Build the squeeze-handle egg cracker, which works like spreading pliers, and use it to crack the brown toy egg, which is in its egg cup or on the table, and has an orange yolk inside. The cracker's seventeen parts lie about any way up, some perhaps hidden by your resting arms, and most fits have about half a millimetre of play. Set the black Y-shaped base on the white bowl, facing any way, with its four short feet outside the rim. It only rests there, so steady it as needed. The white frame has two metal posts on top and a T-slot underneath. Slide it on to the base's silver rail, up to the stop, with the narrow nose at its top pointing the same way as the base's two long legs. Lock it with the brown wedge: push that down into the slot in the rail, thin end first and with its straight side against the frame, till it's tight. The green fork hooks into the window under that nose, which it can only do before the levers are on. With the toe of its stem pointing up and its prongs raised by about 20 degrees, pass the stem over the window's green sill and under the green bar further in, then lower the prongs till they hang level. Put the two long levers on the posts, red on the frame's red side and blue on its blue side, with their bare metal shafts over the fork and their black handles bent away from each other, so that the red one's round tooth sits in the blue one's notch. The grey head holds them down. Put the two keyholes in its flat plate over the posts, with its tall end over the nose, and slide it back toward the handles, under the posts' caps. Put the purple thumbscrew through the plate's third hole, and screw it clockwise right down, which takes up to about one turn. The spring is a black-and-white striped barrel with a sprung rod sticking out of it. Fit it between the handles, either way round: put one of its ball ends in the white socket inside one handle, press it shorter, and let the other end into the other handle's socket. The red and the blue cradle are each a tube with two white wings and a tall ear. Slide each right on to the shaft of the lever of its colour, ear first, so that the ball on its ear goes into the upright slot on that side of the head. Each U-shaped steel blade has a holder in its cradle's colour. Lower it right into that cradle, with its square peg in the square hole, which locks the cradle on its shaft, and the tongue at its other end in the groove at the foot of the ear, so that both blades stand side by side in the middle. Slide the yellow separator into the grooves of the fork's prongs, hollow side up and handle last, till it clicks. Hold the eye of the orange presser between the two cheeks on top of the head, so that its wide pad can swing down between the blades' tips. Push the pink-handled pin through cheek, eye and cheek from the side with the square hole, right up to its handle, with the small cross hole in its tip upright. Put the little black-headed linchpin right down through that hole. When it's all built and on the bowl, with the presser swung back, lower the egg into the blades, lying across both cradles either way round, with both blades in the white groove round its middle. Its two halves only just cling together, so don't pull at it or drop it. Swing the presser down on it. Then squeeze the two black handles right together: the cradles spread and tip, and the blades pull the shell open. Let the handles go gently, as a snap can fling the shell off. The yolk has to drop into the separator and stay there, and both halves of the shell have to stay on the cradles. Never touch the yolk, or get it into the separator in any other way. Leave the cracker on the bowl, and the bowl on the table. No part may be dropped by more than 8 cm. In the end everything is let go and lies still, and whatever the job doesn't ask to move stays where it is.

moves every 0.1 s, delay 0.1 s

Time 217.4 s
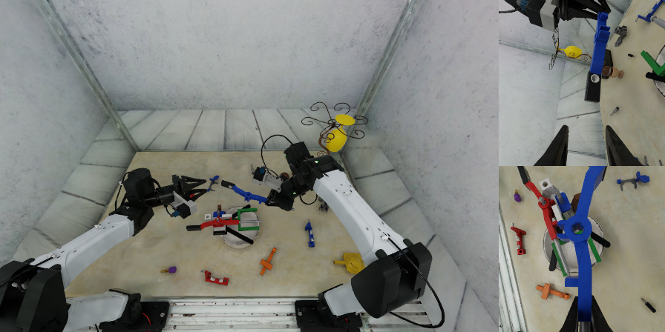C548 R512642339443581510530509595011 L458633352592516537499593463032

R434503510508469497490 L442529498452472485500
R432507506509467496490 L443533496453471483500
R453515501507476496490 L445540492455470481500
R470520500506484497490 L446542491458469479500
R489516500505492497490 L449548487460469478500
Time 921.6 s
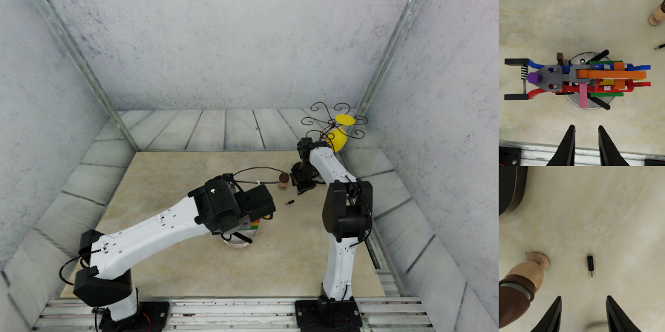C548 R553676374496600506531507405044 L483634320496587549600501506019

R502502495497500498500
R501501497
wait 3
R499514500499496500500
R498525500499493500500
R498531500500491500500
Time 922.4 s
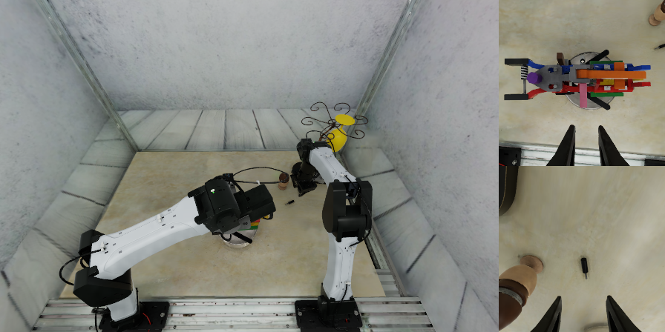C548 R554678373498600503532504405044 L483634320497587549600501506019

R498532500500491500500
R498527503502492500500
R498522505503493500500
R498520505502494500500
R499517504502494500500
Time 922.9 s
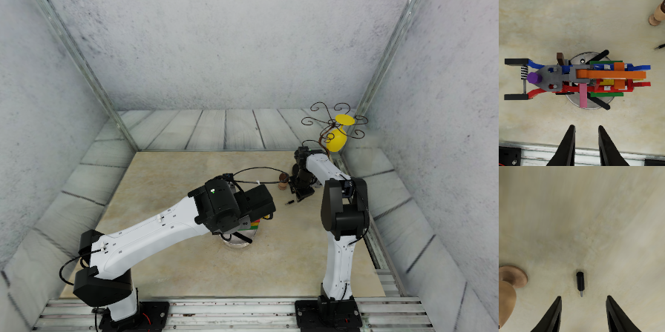C548 R553687372498600502539503408044 L483634320497587549600501506019

R499513502501496500500
R499512501501497500500
R499512501
R499514500
R499516499
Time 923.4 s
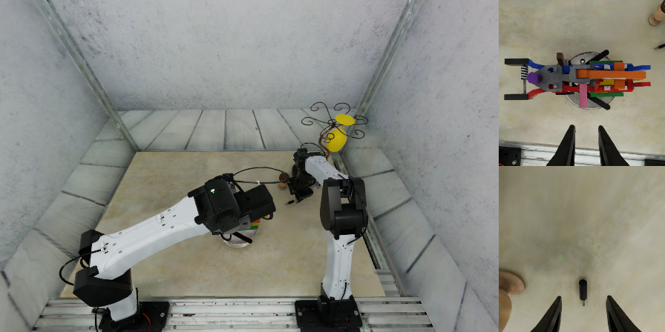C548 R553690373498600503541504409044 L483634320497587549600501506019

R499514499
R499510499
R499507500
R500506500
R500506499
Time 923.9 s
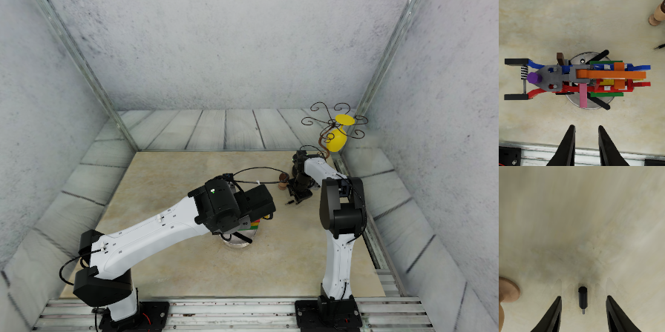C548 R553693373498600503541504409044 L483634320497587549600501506019

R500505499
R500506499
R500506498
R500505499
R500505499
R500505498
R500505499
R500505499
R500505498
R500505499
R500505499
R500505498
R500505499
R500505499
R500505499
R500505499
R500505499
R500505498
R500504498
R500502499
hold
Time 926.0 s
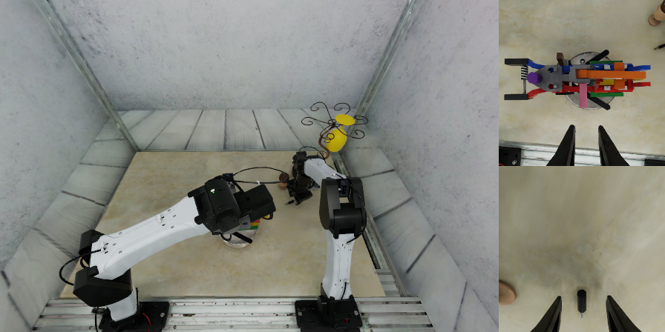C548 R553694372498600503542504409044 L483634320497587549600501506019

hold
R500503500
R500506500
R500508500
R500509500
R500508500
R500507501
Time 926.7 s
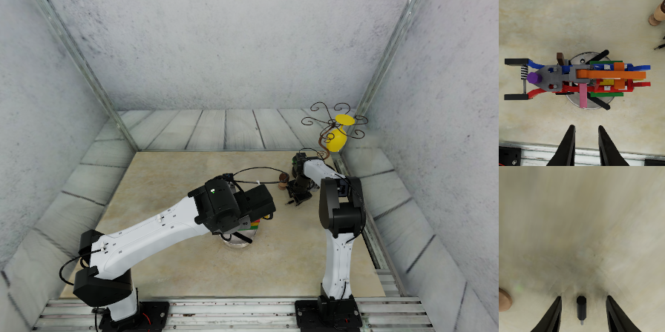C548 R553696372498600503542503409044 L483634320497587549600501506019

R500505501
R500503501
R500500500
hold
R500499500
R500498500
R500497500
R500496500
R500495500
R500494501
R500493501
R500493501
R500493501501500500460
R500493501500500500460
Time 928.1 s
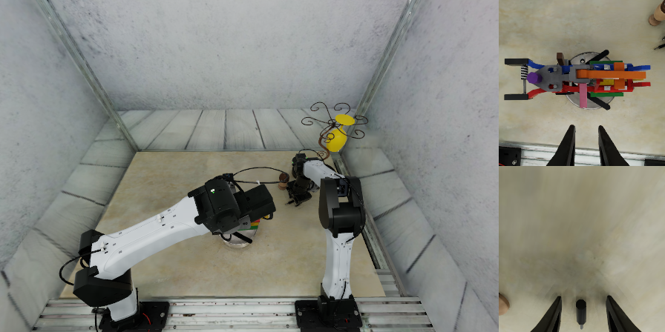C548 R553697372498600503542503409033 L483634320497587549600501506019

R499493501501500500478
R499494501501500500492
R500494502501500500492
R500494502501500500492
R500494502
R500494502
R499494502
R499494502
R499494502
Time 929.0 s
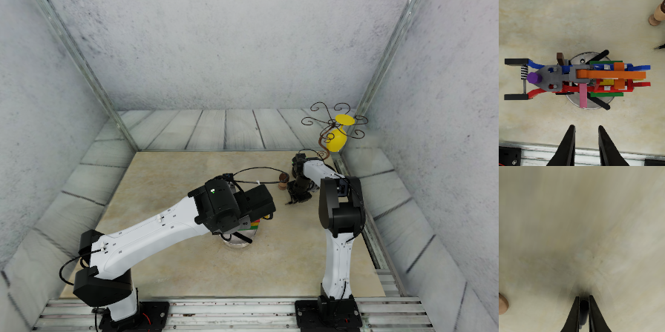C548 R553697372498600502542503409009 L483634320497587549600501506019

R500495501
R500495501
R500495501
R500495501
R500495501
R500495501
R500495501
R499495501
R499495502
R499495502
R500495502
R500496502
R500496502
R500496502
R500496502
R499496502
R500482501 L508495480504514500500
R500469500 L516490460508529499500
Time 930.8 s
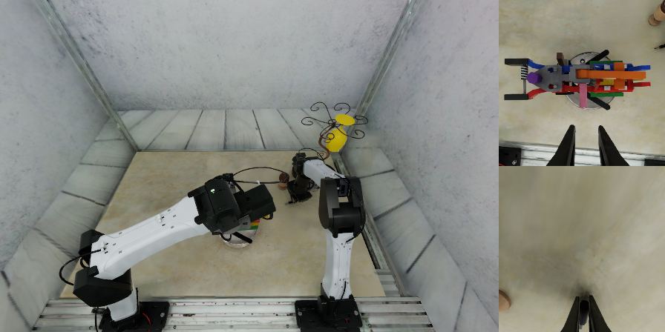C548 R553696372498600502542503409009 L483635320497587550600501505019

R494466496502494501492 L519488445512541498500
R488468492502488501492 L519483443515545495500
R474474491508476504492 L517488452519545494500
R462480494515467506492 L518495457521545494500
R452475500522462508492 L518509464524544494500
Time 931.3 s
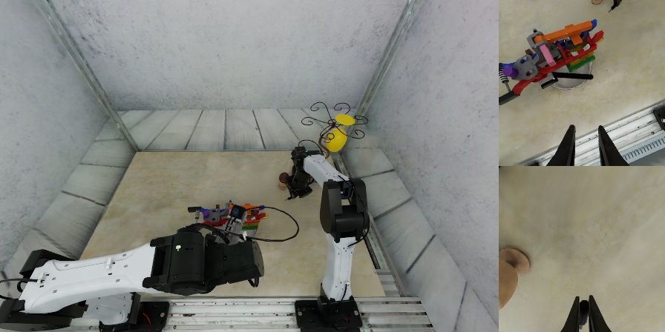C548 R549686372497600506555507417009 L485633298525580555589504454019

R445467509528460510492 L520515469526543491500
R442459517533460511492 L518526486530540488500
R441456517535460512492 L520531500532538485500
R441455511535460511492 L517530525534529483500
R440453508536460510492 L516522544535522481500
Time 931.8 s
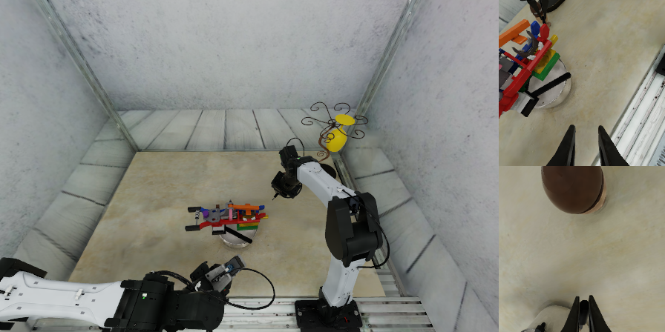C548 R529672371480593531585533458009 L482652290556563554553523418019

R440450502537460509492 L509505559535514479500
R440446499539460509492 L500494567536512479500
R443443493540460508492 L504479547528510481500
R444440489541461508492 L511468525521511483500
R446439483543462508492 L518465505515511485500
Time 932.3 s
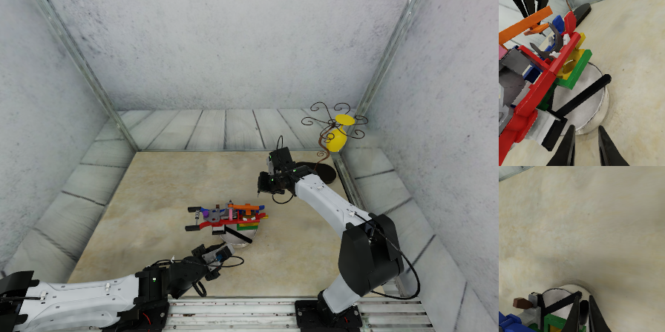C548 R508655367454574548588544517009 L476666313563541566550545425019

R448438477544462508492 L517472496509510488500
R452437471545463509492 L511484495505507492500
R454434467546464509492 L507491495503506495500
R459437463547466509492 L506494495502505496500
R462440460548466509492 L505495495501505496500
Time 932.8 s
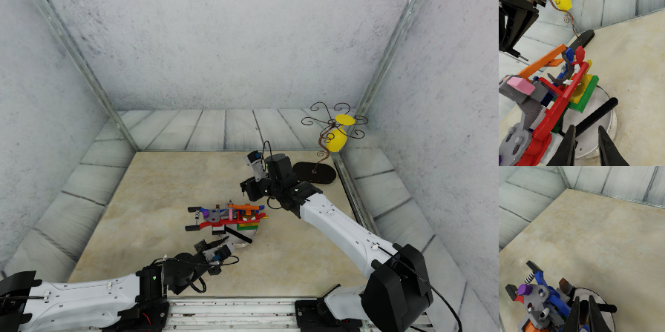C548 R490636354428547551566526570009 L480659314570529566549548427019

R470459467539473508492 L505496495501505496500
R477475474531480508492 L505495496501504496500
R485486486520487507492 L505495496501504495500
R490488492514492506492 L505495496501504495500
R493483497510494506492 L504495496501504496500
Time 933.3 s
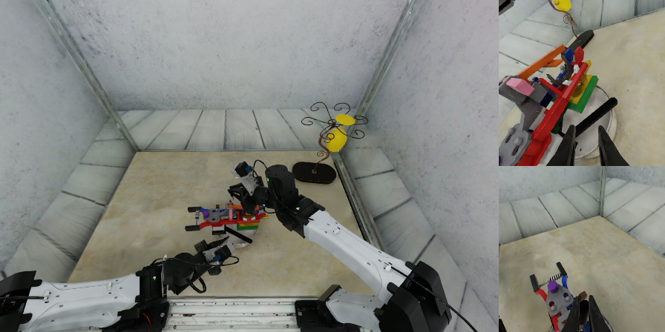C548 R482628343414529543545501589009 L480659314570529565549548427019

R494484497508495506492 L504496496501504496500
R495487496506496505492 L504497496501504496500
R495488497506496505492 L504497496501504496500
R495488497506496505492 L504497496501504496500
R495488497505496505492 L504497496501504496500
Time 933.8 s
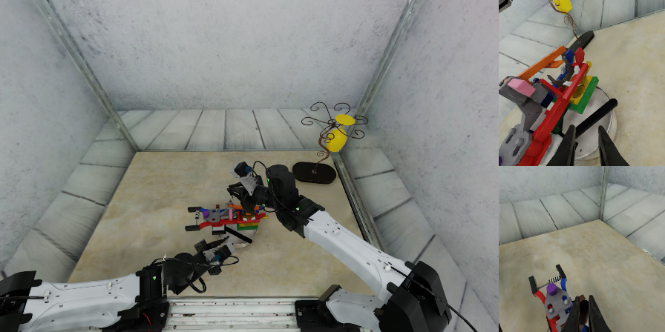C548 R482627343414527543544498590009 L480659314570529565549548427019

R495488496505496505492 L504497496501504496500
R495488496505496505492 L504497496501504497500
R495488497505496505492 L504496497501503497500
R495488497505496505492 L504496497501503497500
R495488496505496506492 L504496497500503497500
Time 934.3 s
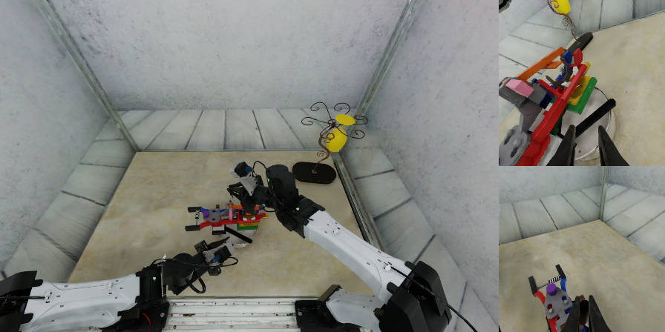C548 R482627343414527543544497590009 L480659314571528564548547426019

R495488496505496506492 L503496498500503497500
R495488496505496505492 L503496498500503497500
R495490496504496505492 L504496497501503497500
R495490496504496505492 L503496498501502497500
R495490496504496505492 L503496498501502497500
R495490496504496505492 L503496498501502497500
R495490496504496505492 L503496498501502497500
R495490496504496505492 L503496498501502497500
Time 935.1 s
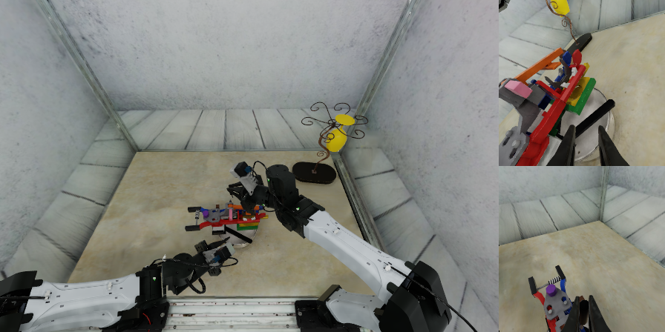C548 R482626343414526543544497590009 L481659313572528564548547426019

R496491497504497505492 L502497499
R497493497503498504492 L502498499
R498494498502499503492 L501499498
R499494499 L502499498
R500494500 L501499498
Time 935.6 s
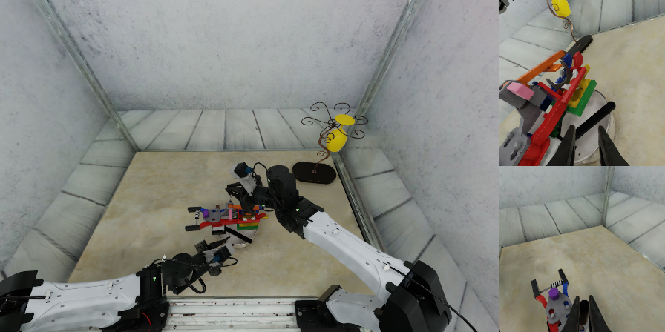C548 R481625342412523541541496591009 L481659314572527564548547426019

R500496500 L502498498
R500496500 L502499498
R501499500502500505492 L502499499
R501502501503500509492 L501498499
R502505501503500512492 L501498498
R501501503504500513492 L502498498
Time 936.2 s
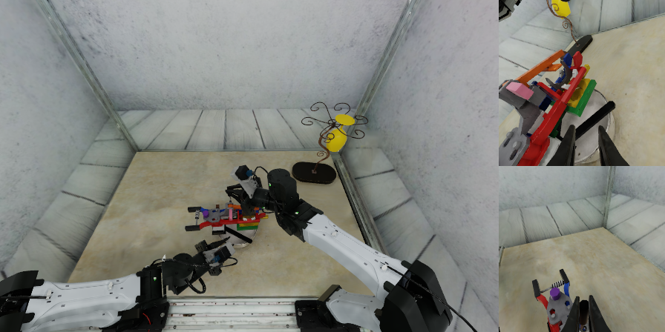C548 R481628341411520540540496591009 L481659314572527564548547426019

R500493504505500512492 L501498498
R500492506504500509492 L501498499
R500497507503501506492 L501498498
R501505507501501504492 L501498498
R501510506 L502498498
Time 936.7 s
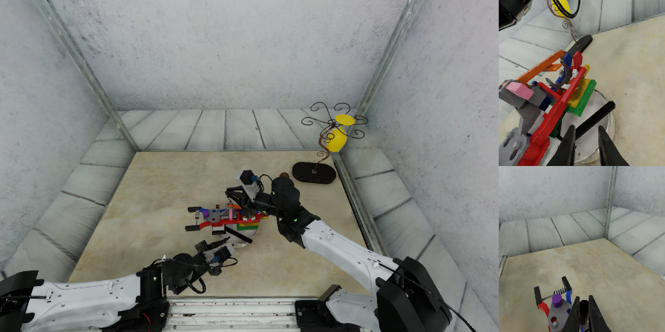C548 R480627340409508540539496592009 L481659314572527564548547426019

R501508506 L501498499
R501504506 L501498499
R501503506 L501498498
R501504506 L502498498
R501505506 L502498498
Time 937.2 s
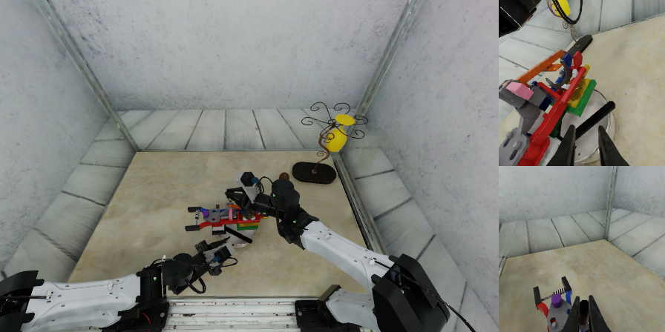C548 R480628340408506539539495592009 L481659314572527564548547426019

R501506506 L501498498
R502506506 L502498498
R502506506 L502498498
R502506506 L501498498
R501506506 L501498498
R501506506 L501498498
R501506505 L501498498
R501504504 L501498499
R501504504 L501498499
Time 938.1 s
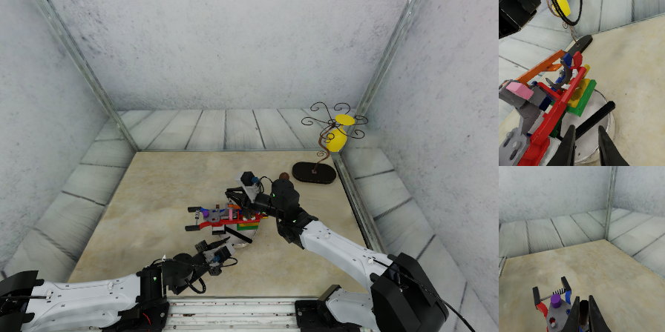C548 R480628341408506540539496592009 L481659314572527564548547426019

R502504504 L501498498
R502504504 L502498498
R501504504 L501498498
R501504504 L501498499
R501504503 L501498498
R501504503 L501498498
R501504504 L502498498
R501504504 L501498499
R501504504 L501498498
R501504504 L501498498
R501504504 L502498498
R501504503 L501498499
R501502502 L501498498
L501498498
L502498498
L501498498
R501501501501501501492 L501498498
R503502502502501502492 L501498498
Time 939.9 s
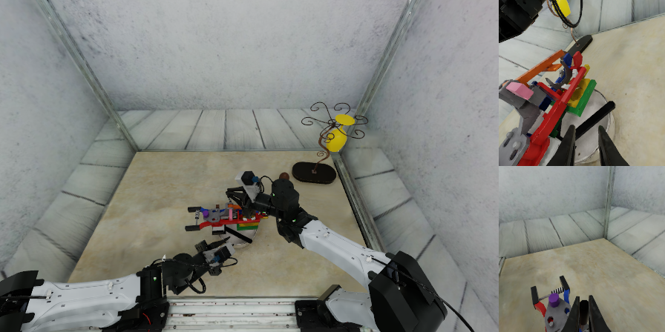C548 R481629342409507540540497592009 L481659314572527564548547426019

R503502502502501502492 L501498498
R502500502 L501498498
R500497500 L501498499
R499497500 L501498499
L502497499
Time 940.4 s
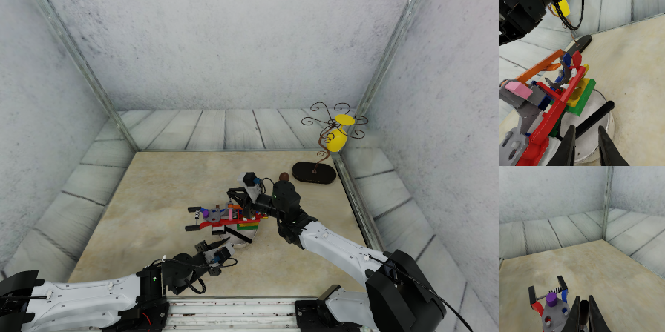C548 R482630342409505541541496591009 L481659313572527564548547426019

L502497499
L501498499
L501498499
L501498499
L501498499
L501498499
L501498499
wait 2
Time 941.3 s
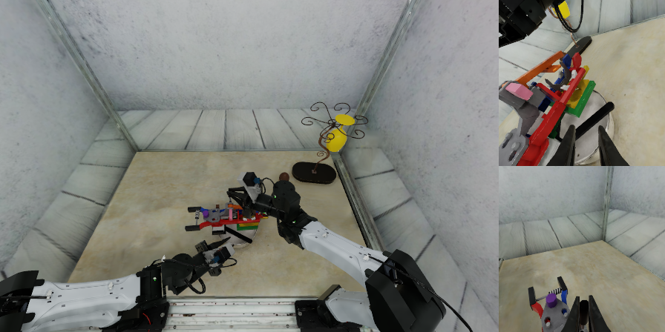C548 R482630342409504541541496591009 L481659313573526563548547426019

hold
hold
R500502500
R500504500
R501506500499501500492
R501507500
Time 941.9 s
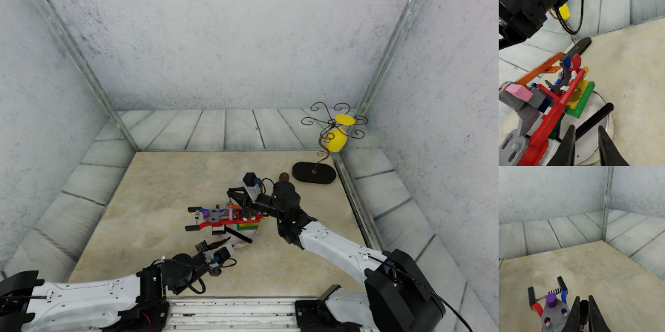C548 R482630342409504541541496591009 L481659313573526563548547426019

R501504499
hold
hold
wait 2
R501503501
R500504502
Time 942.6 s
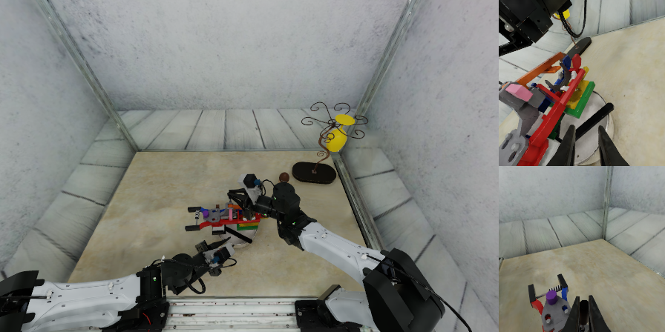C548 R482632342409505541541497591009 L481659313573526563548547426019

R500506502
R500507502
R500507501
R500507500
R500507500
